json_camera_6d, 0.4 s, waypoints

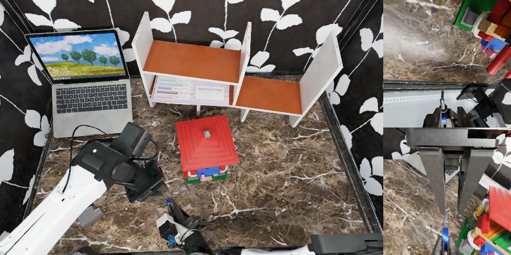R -53 214 633, -53 -66 54, 75 -65 -7, 5. L -80 171 636, 47 48 74, 76 -64 -8, 19. Camera 818, 1 -49 -87
{"right": {"position": [-0.053, 0.214, 0.633], "rotation": [-0.396, -0.367, -0.841, 0.753, -0.655, -0.069], "gripper": 0.005}, "left": {"position": [-0.080, 0.171, 0.636], "rotation": [-0.438, -0.603, 0.667, 0.764, -0.641, -0.078], "gripper": 0.019}}

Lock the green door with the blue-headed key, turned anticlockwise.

{"right": {"position": [-0.053, 0.214, 0.633], "rotation": [-0.396, -0.367, -0.841, 0.753, -0.655, -0.069], "gripper": 0.000}, "left": {"position": [-0.097, 0.161, 0.615], "rotation": [-0.434, -0.597, 0.675, 0.769, -0.635, -0.067], "gripper": 0.019}}
